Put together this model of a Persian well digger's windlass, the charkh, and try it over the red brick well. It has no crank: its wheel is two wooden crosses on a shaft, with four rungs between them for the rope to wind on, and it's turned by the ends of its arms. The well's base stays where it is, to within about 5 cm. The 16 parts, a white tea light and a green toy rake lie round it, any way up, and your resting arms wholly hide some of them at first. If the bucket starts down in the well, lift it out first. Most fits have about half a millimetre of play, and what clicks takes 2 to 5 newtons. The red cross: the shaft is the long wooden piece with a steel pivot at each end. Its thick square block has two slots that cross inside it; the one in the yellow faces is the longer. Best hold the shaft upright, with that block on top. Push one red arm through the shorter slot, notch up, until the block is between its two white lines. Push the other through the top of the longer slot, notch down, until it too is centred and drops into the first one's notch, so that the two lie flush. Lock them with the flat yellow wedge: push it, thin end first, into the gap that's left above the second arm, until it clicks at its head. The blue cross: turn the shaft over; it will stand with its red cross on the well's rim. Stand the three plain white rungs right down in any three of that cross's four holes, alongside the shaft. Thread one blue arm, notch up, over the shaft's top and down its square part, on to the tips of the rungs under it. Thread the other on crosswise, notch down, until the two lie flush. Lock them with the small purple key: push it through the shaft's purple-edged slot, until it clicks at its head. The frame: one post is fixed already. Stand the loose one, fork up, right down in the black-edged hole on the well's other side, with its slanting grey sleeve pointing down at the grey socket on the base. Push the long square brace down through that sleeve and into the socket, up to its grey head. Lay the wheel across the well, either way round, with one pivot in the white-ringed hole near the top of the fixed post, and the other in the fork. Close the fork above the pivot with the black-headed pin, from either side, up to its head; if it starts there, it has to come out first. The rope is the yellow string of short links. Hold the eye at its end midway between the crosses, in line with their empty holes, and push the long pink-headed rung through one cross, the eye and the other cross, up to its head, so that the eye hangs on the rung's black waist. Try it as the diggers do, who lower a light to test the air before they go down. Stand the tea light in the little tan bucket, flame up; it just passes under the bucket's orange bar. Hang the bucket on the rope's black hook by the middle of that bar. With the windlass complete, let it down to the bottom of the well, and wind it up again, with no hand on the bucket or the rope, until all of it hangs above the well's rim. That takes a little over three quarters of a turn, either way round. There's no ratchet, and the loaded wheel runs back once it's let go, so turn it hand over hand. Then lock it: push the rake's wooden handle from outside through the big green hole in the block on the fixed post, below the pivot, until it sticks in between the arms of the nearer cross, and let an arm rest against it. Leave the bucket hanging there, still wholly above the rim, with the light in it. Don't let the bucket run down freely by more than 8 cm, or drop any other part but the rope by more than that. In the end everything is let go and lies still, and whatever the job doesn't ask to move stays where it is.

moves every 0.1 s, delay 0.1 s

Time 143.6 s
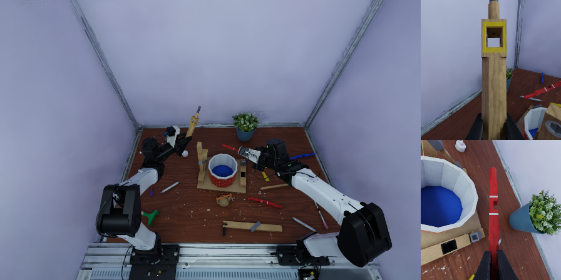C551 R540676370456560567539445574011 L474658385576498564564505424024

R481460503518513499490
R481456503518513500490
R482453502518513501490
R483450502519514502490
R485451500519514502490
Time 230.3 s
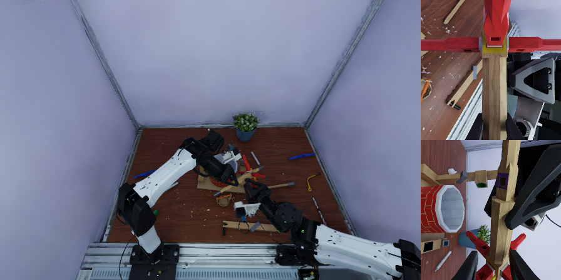C551 R531665330445506583504401511039 L522664325570565470545427448024

R493490506502498505500
R494491507501499504500
R494493508501500503500
R495492507501500503500 L501499498
R497490505501500503461 L502498497
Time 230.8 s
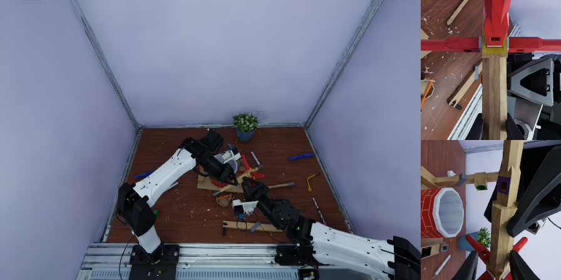C551 R529666332444505583506401510039 L522664326570566471546428448024

R497490504501500503461 L502498496
R498497503499500501479 L503497496
R497498502 L505497491498503497490
R498497502 L505497491498503497490
R497497502 L505497491498503497490
R497497501 L505497491498503497490
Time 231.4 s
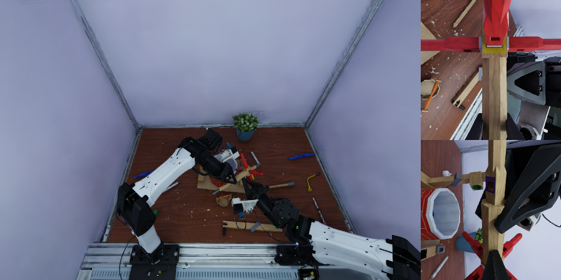C551 R529664333445503583508401509000 L521665328569567474548430448024

R497497501 L504497491498503498490
R497498501 L504497491498503498490
R497498501 L504497491498503498490
R497498501 L504497491498503498490
R497498501 L504497491498503498490
R497497501 L504497491498503498490
R497497501 L504497491498503498490
R497498501 L504497491498503498490
R497498501 L504497491498503498490
R497497501 L504497491498503498490
R497497501 L504497491498503498490
R497498501 L504497491498503498490
R497498501499499500540 L504497491498503498490
R497497501499499500540 L504497491498503498490
R497493500500499502525 L503498490497503498490
R495486499502498505500 L503501487496503499490
